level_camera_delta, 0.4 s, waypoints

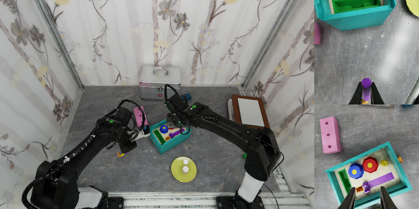R 85 715 468, -14 87 47, 99 10 11, 39. L -113 755 362, 30 94 14, 38 2 -93, 14. Camera 881, 0 78 63, 100 0 0

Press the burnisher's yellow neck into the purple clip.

R428417435500466544501 L565414569466438439486
